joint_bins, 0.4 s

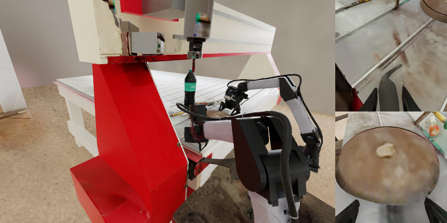R joints -6 125 110 -65 -56 -77, 465 -335 213, 19 82 -53, 97 -23 0, 90. L joints -36 112 86 -11 9 6, 438 76 217, 56 -59 -58, -72 -69 0, 33. Camera 74 638 605, 64 -68 -37, -73 -69 0

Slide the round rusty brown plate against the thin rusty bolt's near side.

134 122 116 145 127 140 255 128 128 128 128 128 128 78
